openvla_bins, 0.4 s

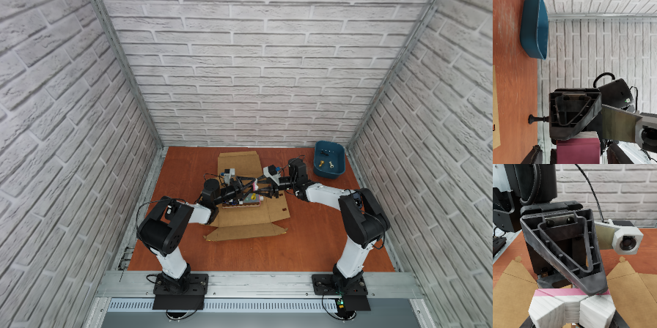R 42 96 843, -99 12 10, -3 -76 65, 49. L 25 84 842, 91 -31 28, 1 -64 -77, 47. Camera 901, 1 -63 -78

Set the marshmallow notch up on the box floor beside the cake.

128 128 128 128 128 128 124 128 128 128 128 128 128 128
